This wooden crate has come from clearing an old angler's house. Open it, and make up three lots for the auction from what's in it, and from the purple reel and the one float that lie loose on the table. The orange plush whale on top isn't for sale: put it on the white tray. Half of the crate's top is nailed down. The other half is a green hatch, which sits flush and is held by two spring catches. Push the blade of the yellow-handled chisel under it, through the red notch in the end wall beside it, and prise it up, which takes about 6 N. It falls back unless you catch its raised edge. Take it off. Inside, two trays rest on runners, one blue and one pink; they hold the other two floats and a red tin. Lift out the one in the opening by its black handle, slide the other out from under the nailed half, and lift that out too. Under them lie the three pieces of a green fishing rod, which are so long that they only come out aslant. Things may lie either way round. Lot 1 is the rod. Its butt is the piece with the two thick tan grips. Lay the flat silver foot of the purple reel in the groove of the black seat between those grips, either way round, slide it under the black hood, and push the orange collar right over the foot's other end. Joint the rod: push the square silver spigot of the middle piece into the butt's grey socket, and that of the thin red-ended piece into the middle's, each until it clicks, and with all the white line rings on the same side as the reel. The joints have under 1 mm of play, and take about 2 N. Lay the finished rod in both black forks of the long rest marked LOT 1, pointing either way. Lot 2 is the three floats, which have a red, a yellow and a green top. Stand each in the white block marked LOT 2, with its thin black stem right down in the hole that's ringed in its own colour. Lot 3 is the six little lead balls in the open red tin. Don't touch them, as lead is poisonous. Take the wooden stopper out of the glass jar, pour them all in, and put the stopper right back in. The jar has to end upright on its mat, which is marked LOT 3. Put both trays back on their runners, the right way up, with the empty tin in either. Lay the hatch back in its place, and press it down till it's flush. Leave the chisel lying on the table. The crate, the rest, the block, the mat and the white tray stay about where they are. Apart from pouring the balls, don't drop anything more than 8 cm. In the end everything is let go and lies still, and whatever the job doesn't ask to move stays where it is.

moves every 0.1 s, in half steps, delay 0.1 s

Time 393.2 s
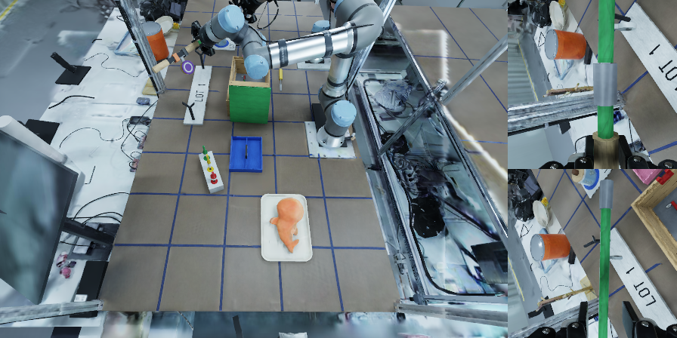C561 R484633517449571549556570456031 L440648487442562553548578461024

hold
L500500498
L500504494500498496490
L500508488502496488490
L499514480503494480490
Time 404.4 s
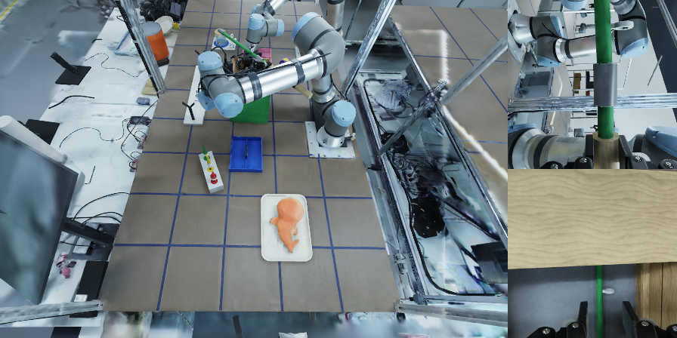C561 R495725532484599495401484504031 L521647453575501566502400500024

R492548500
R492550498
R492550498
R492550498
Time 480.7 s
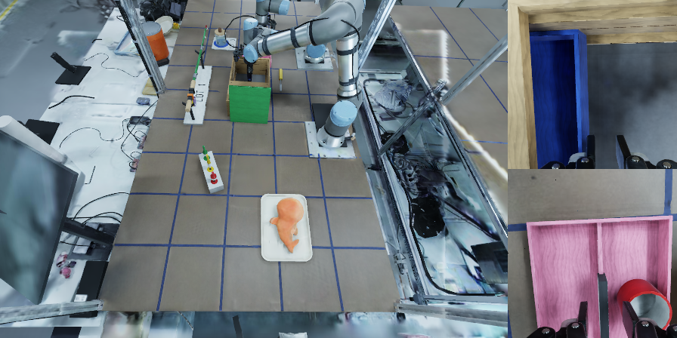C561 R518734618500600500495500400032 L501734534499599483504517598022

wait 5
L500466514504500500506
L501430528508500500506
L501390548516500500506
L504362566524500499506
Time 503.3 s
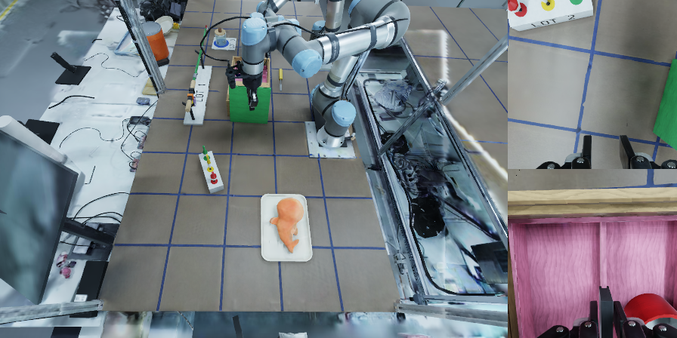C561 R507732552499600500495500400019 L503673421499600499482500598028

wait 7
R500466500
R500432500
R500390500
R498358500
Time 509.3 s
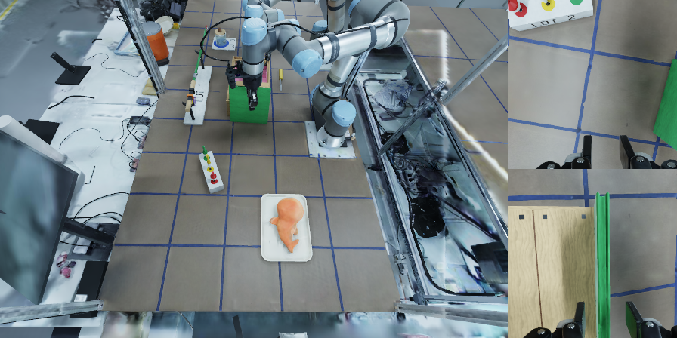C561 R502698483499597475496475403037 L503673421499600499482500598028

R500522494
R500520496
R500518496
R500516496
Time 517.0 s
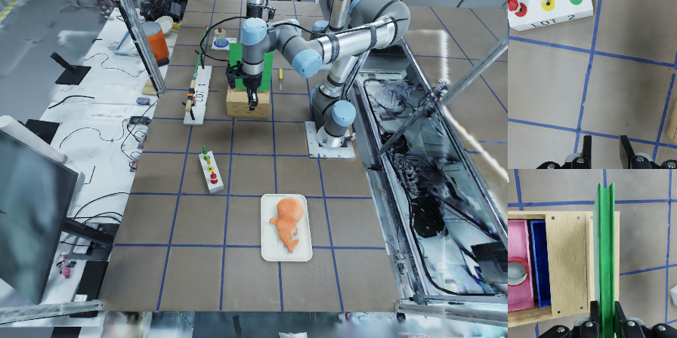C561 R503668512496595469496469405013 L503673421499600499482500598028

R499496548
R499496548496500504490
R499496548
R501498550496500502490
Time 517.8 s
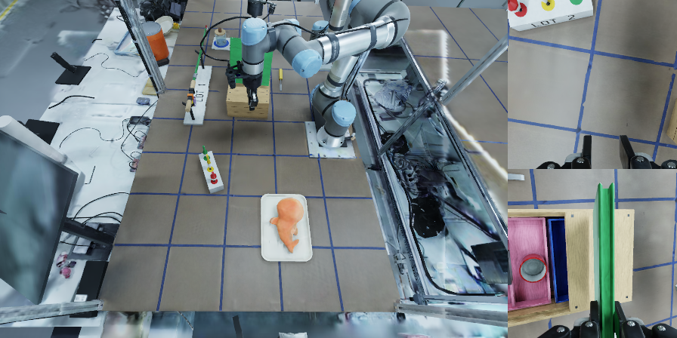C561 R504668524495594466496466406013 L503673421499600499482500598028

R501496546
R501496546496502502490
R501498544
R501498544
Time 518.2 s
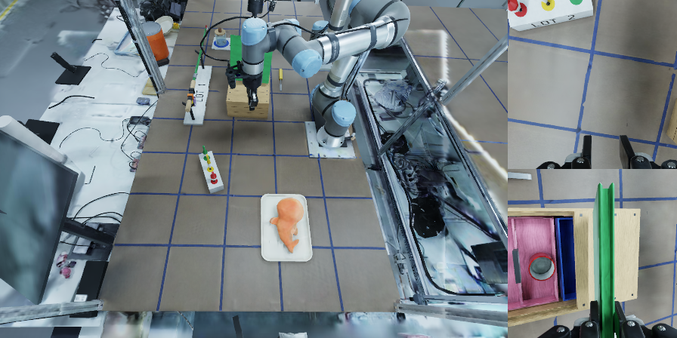C561 R504668530494593465496465407013 L503673421499600499482500598028

R501498540496500502490
R501498538
R501498534
R501498532
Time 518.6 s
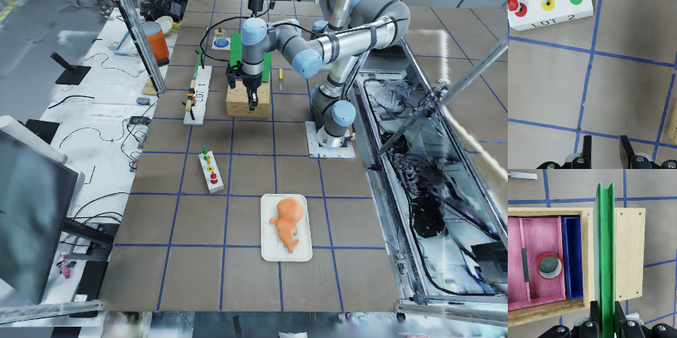C561 R504669535494593464496464407013 L503673421499600499482500598028

R501498524
R501500522
R501500520
R500502518
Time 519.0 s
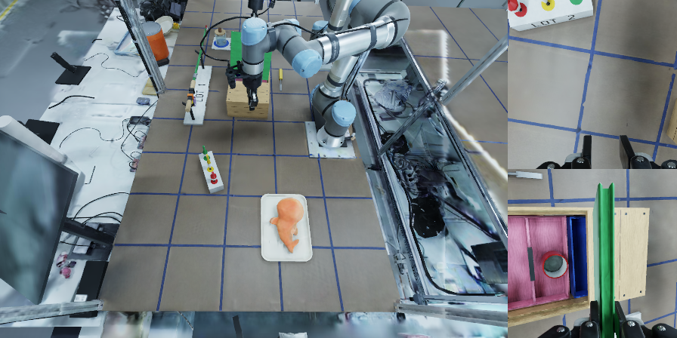C561 R504669538493593463496463407013 L503673421499600499482500598028

R500502518
R500502518498500502490
R500502516
R500500514
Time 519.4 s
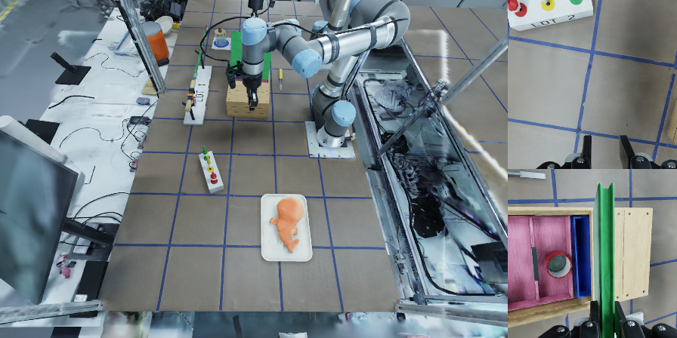C561 R504670540493593463496463407013 L503673421499600499482500598028

R500500514
R500500512
R500500512
R500498510
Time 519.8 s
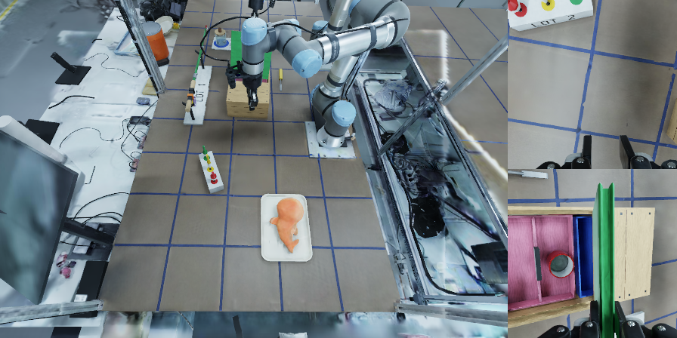C561 R504670541493593463496463407013 L503673421499600499482500598028

R500498510
R500498508
R500498508
R500498508
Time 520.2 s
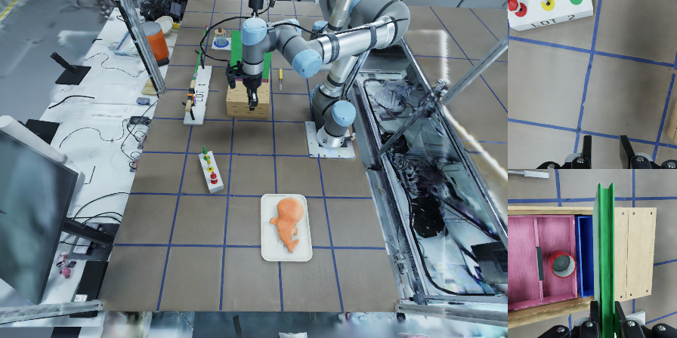C561 R504671542493593463496463407013 L503673421499600499482500598028

R500498508
R500500510
R500500510
R500500510
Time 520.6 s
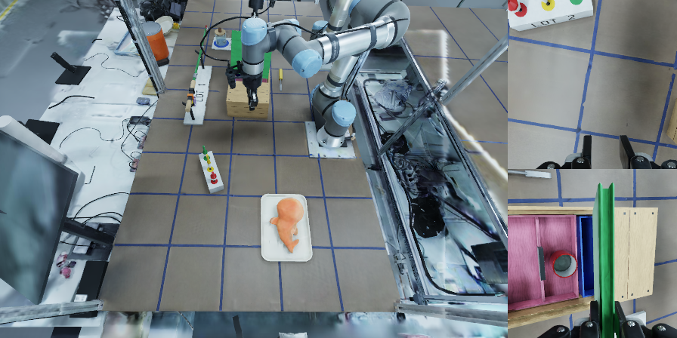C561 R504671543493593463496463407013 L503673421499600499482500598028

R500498508
R498498506
R498496504
R500496502
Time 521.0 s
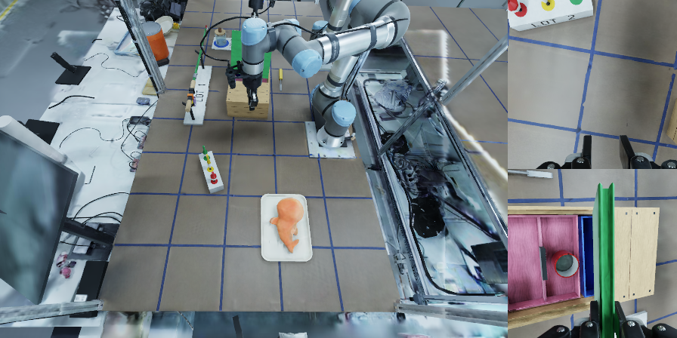C561 R504671544493593463496463407013 L503673421499600499482500598028

hold
hold
hold
hold
hold
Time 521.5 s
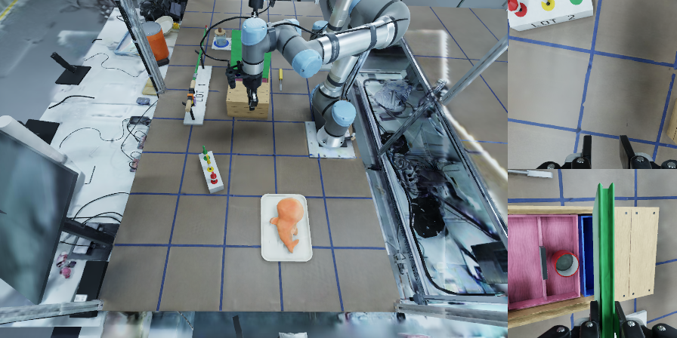C561 R504671544493592463497462407013 L503673421499600499482500598028

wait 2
R500510500
R500518498
R500524498
R498530496
R498532496
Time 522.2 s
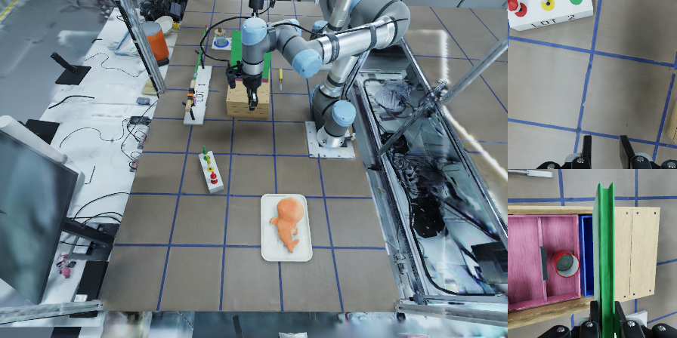C561 R505672544492592463497462407013 L503673421499600499482500598028

R500532496
R502528496
R504524496
R506518496
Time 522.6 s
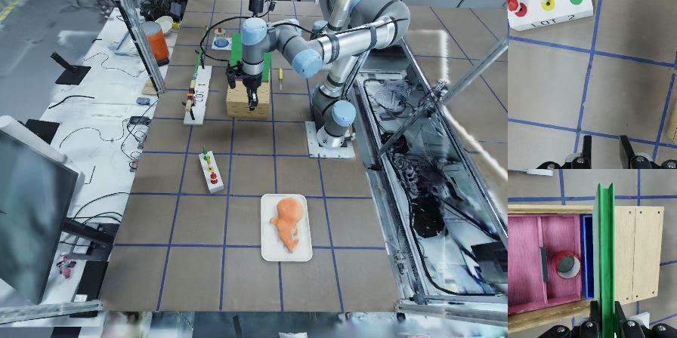C561 R504675544492592463497462407013 L503673421499600499482500598028

R510514498
R502514500498498496490
R494514502496498492490
R488514504494496490490
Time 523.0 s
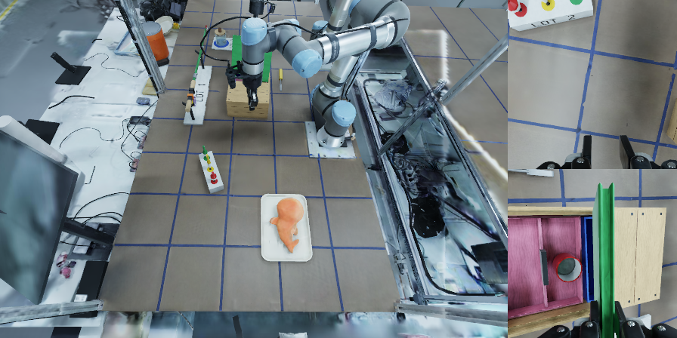C561 R505677544493592462497462408013 L503673421499600499482500598028

R484516506494496490490
R484514508492496492490
R486514512490498494490
R490514516486498496490
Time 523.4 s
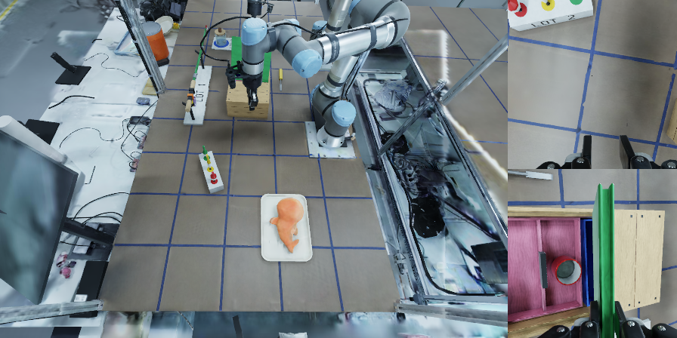C561 R504679545497591460496460409013 L503673421499600499482500598028

R494514516486500498490
R496516518486500498490
R499514520484500500490
R499516522482500500490
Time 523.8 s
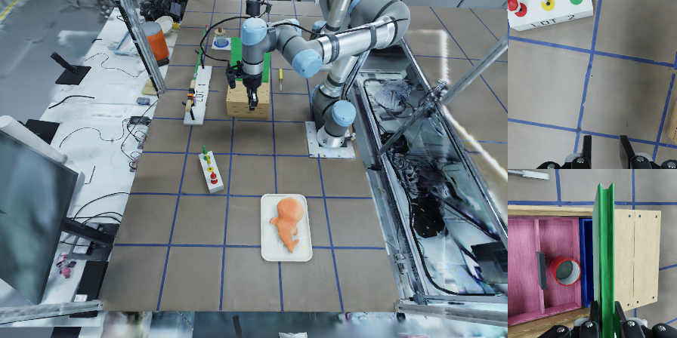C561 R503681546498589455496455411013 L503673421499600499482500598028

R499516524482500500490
R499518526480500501490
R499518526480500501490
R501516522482500500490
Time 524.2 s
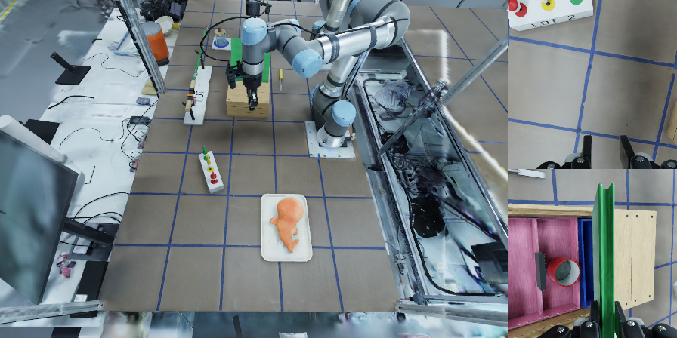C561 R503683549498585448496448415013 L503673421499600499482500598028

R501516522484500500490
R501516522484500502490
R501518522484500502490
R501518524482500502490
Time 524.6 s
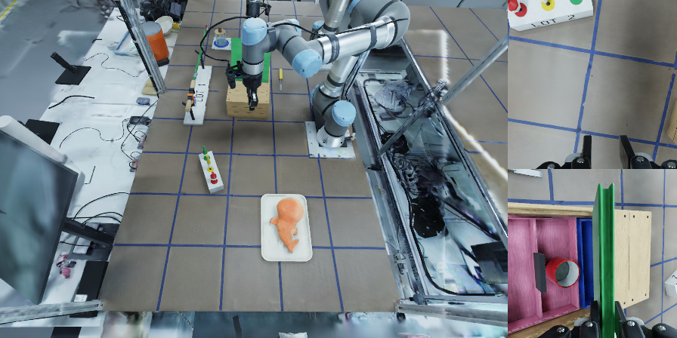C561 R503684552498581442496442419013 L503673421499600499482500598028

R501520524482500500490
R501520524482500500490
R501518522484500500490
R501518520484500500490
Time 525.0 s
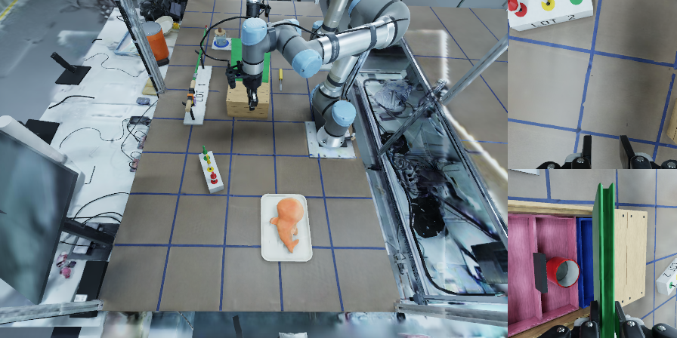C561 R503687555497577436497436423013 L503673421499600499482500598028

R500514516488500500490
R500512514490500500490
R500512512490500500490
R500512512490500500490
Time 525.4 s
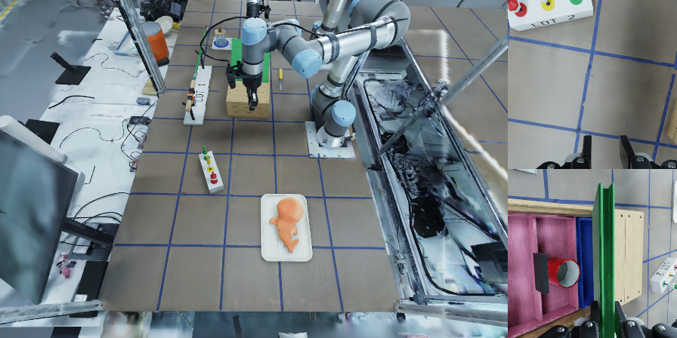C561 R503688557497573432497432427013 L503673421499600499482500598028

R500512512490500500490
R500512510490500500490
R500512510492500500490
R500512508492500500490
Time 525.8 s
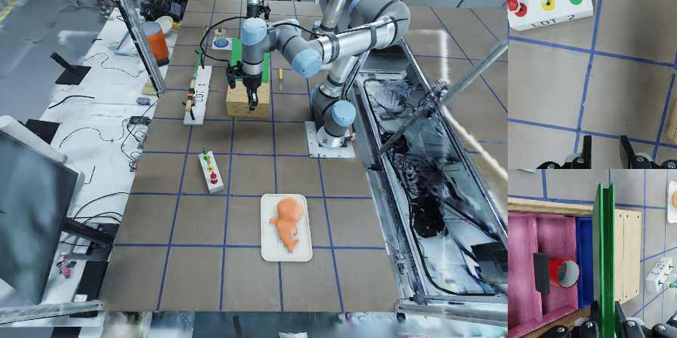C561 R503690558497570429497429430013 L503673421499600499482500598028

R500510508494500500490
R500510506494500500490
R500508506
R500508506494500498490
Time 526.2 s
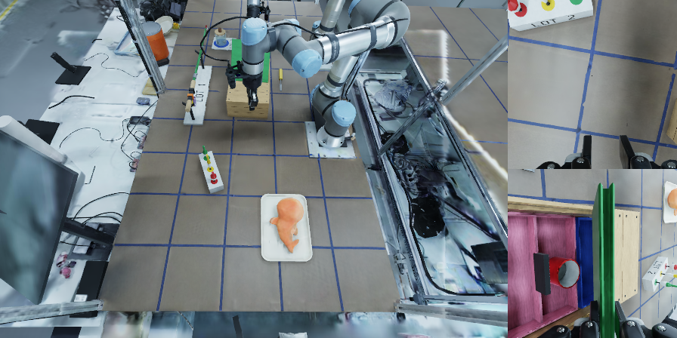C561 R503691559497568427498427432013 L503673421499600499482500598028

R500508506
R500508506
R500508506496500500490
R500508506494500500490
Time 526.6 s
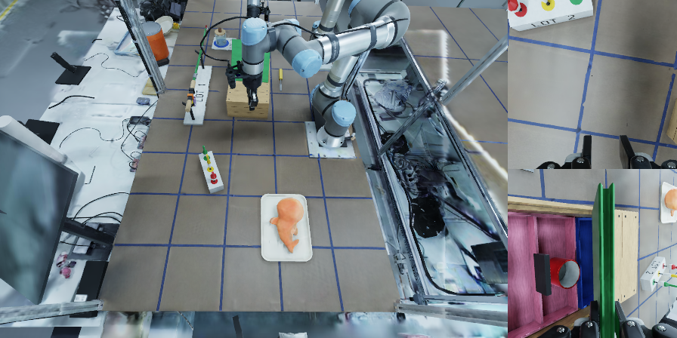C561 R503691560497567426498426433013 L503673421499600499482500598028

R500508506
R500508506
R500508504494500500490
R500508504
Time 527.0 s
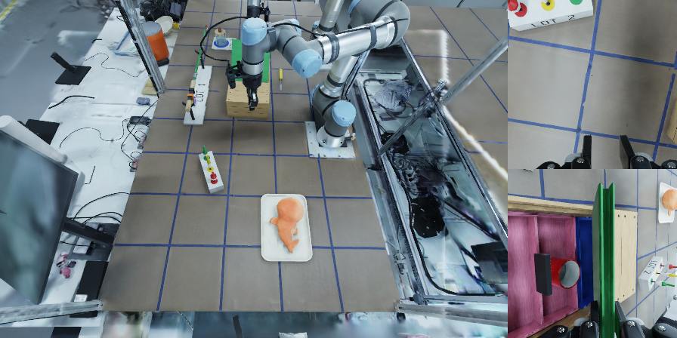C561 R503692561497565424498424435013 L503673421499600499482500598028

R500506502
R500504502
hold
hold
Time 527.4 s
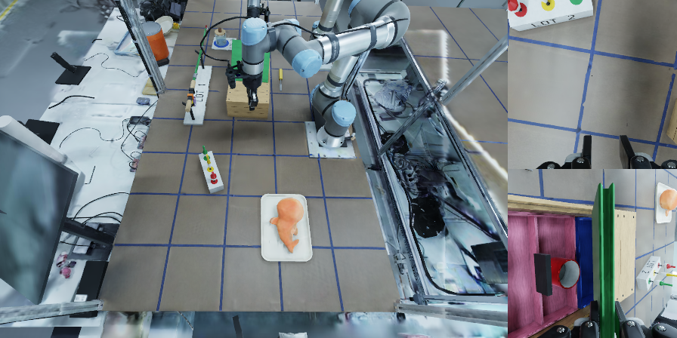C561 R503692561496564423498423436013 L503673421499600499482500598028

hold
hold
hold
R500502500500500498533
R502500500500500500533
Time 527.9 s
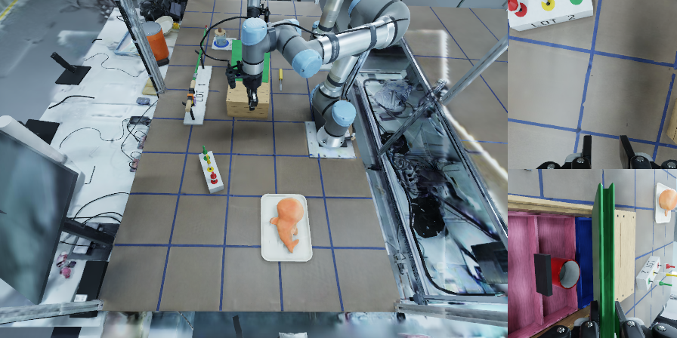C561 R503693561497564423498423436013 L503673421499600499482500598028

R502500500500500500533
R500500500500500500533
R500500500500500500526
R500500500500500500512
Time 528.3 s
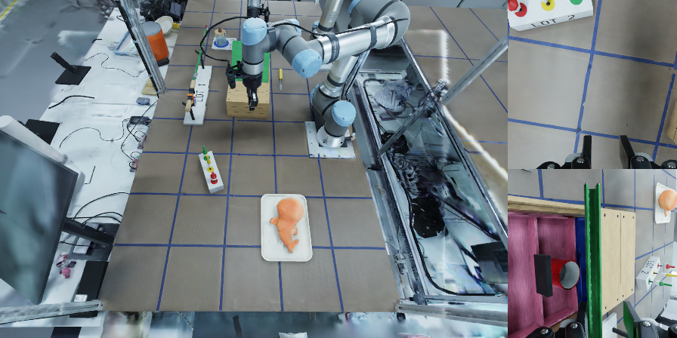C561 R503693561497564423497423436040 L503673421499600499482500598028

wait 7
R500506504
R500514506
R498522510
R498528512
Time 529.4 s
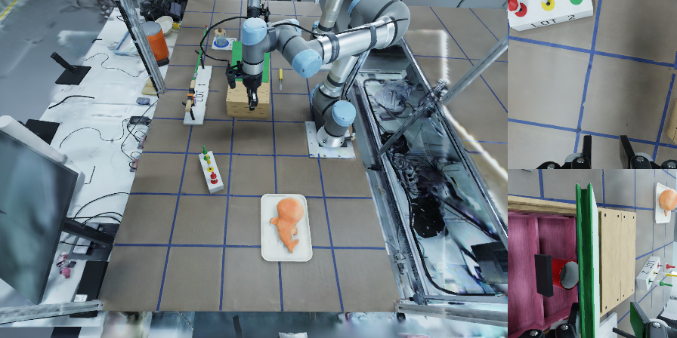C561 R503693562497564423498423436046 L503673421499600499482500598028

R498530512
R498532512
R498532512
R498532514
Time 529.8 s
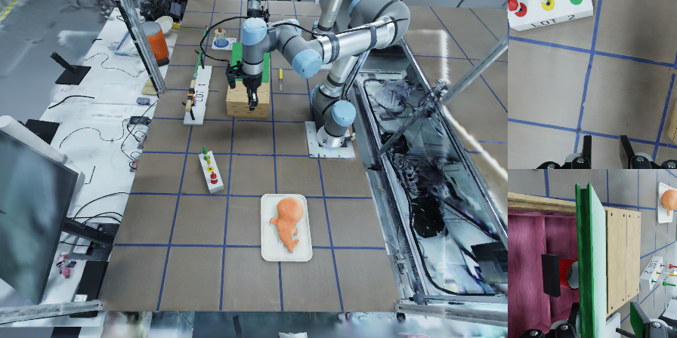C561 R503697563497564423498423436046 L503673421499600499482500598028

R498526510
R498526510
R500526510
R500528510
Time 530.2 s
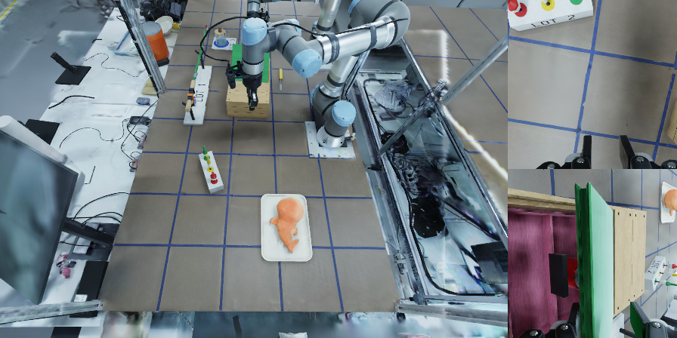C561 R503700564497564423498423436046 L503673421499600499482500598028

R500530510
R500532510
R500532512
R500532512
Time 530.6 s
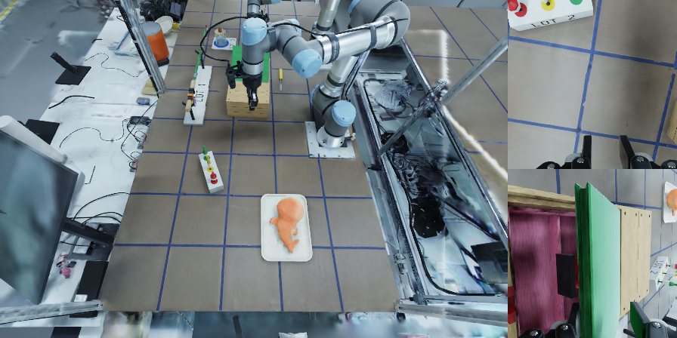C561 R503703566497564423498423436046 L503673421499600499482500598028

R500532512
R500534512
R500534510
R500528508
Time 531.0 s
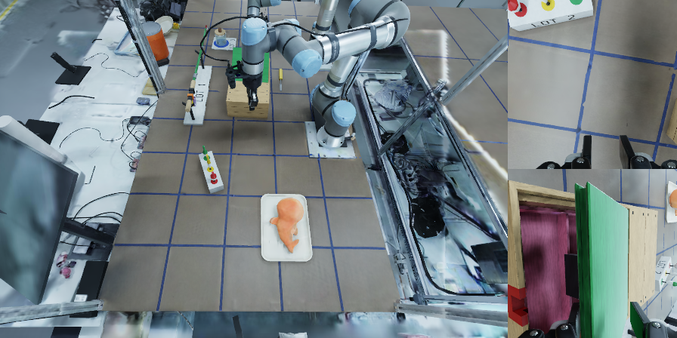C561 R503707567497564423498423436046 L503673421499600499482500598028

R500528508
R500528506
R500530506
R500532506
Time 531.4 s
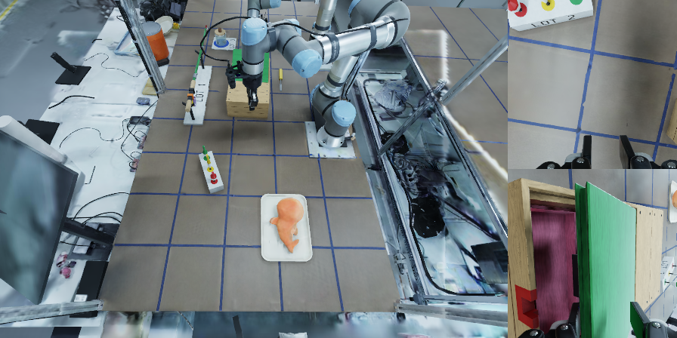C561 R503710568497564423498423436046 L503673421499600499482500598028

R500532506
R500534506
R500534506
R500534506
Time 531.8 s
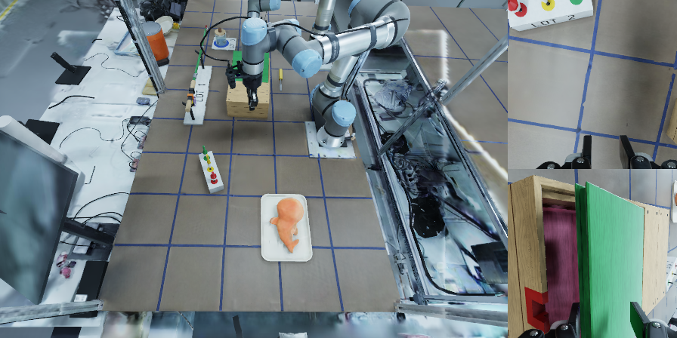C561 R503714569497564423498423436046 L503673421499600499482500598028

R500526504
R500516508
R500506512
R500498516
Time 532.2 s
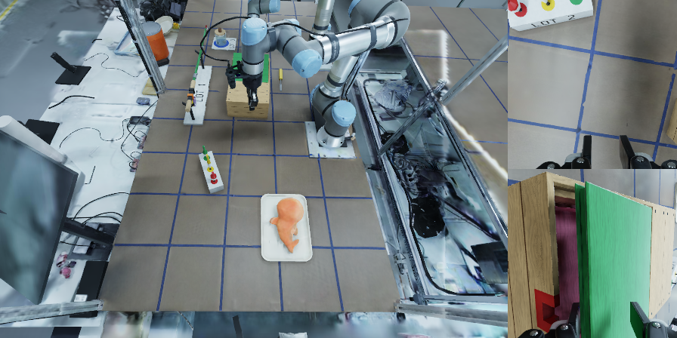C561 R503717569497564423498423436046 L503673421499600499482500598028

R501494520
R501490520
R499488522
R501486522
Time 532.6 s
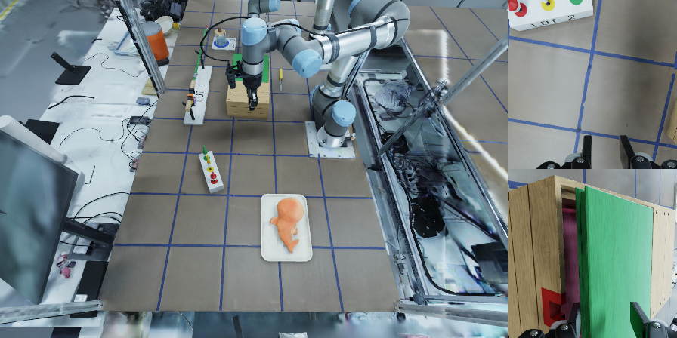C561 R503717571497564423497423436046 L503673421499600499482500598028

R501486522
R501488520
R498488518
R498490516
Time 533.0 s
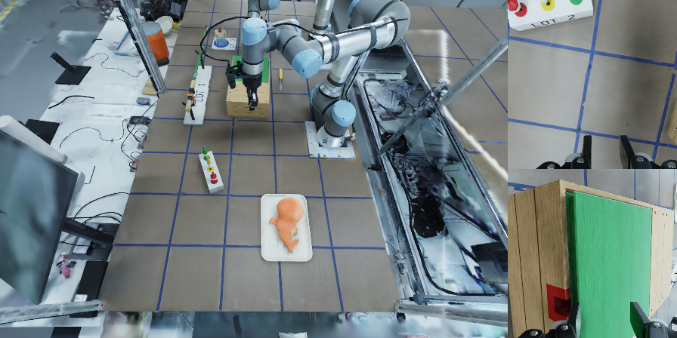C561 R503715574497564423497423436046 L503673421499600499482500598028

R498492514
R498492512
R498494510
R500494510
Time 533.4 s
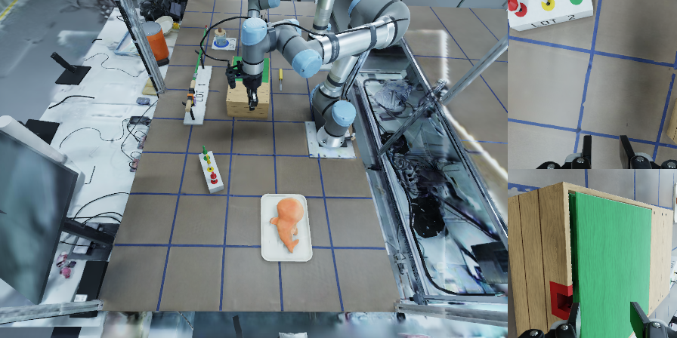C561 R503714576497564423497423436046 L503673421499600499482500598028

R500494508
R500494508502500500500
R498494508
R498494508
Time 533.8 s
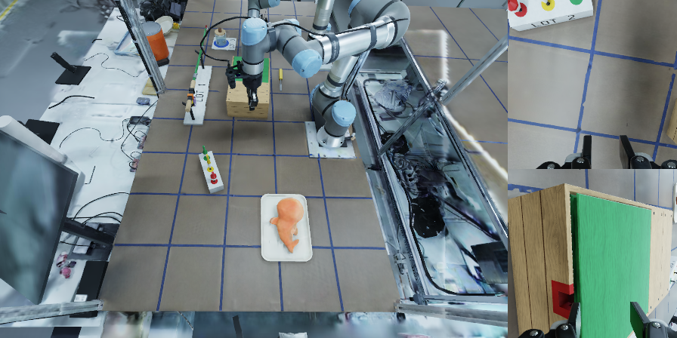C561 R504714577497564423497423436046 L503673421499600499482500598028

R498494508
R498494508
R498494508
R498494508
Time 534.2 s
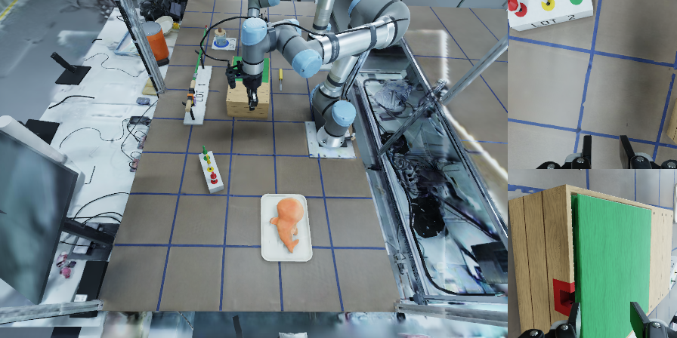C561 R503713577497564423497423436046 L503673421499600499482500598028

R500494508
R500496506
R500498504
hold
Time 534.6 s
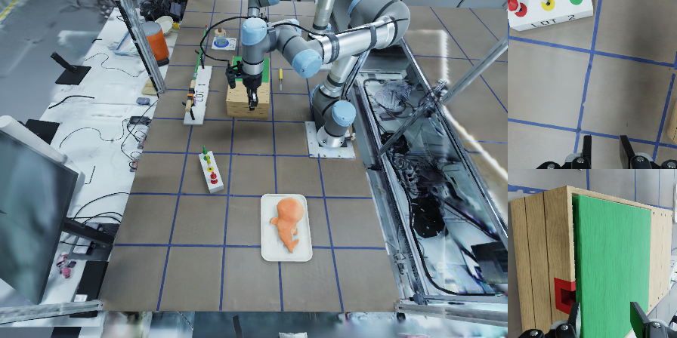C561 R504713578497564423497423436046 L503673421499600499482500598028

hold
hold
R500496498514500502460
R500492496526500499460
R500490492540500499460
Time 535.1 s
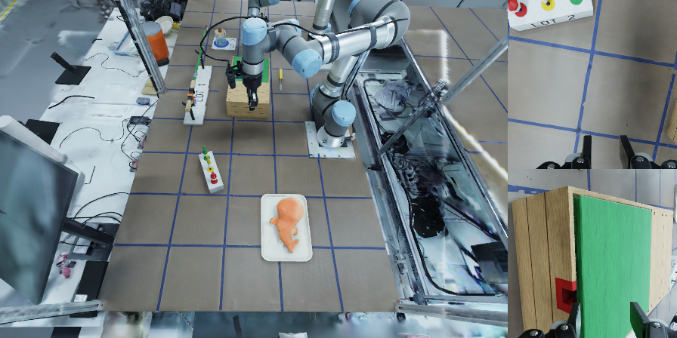C561 R504713578497565424497424435046 L503673421499600499482500598028

R500490488552500499490
R500496482558502498465
R499502478562502498479
R499508474556502499493
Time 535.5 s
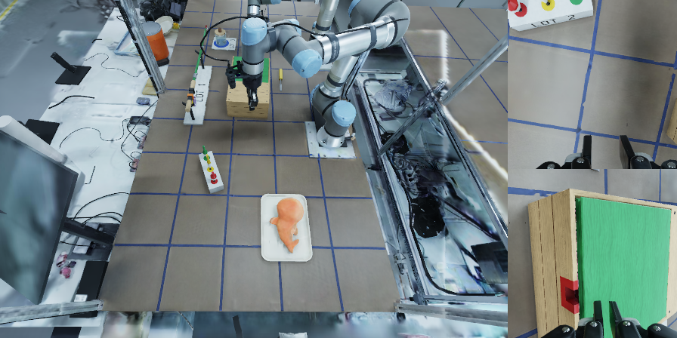C561 R504712577498579439497439421006 L503673421499600499482500598028

R497512474550502499494
R497514476542500501500
R497512480530500501500
R498512482526500499500
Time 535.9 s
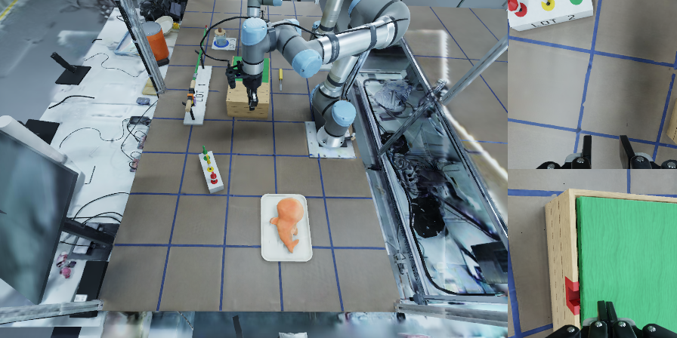C561 R504713574498590457496457410000 L503673421499600499482500598028

R498512482522500499500
R500514484522500499500
R500514484520500499500
R500514484518500500500
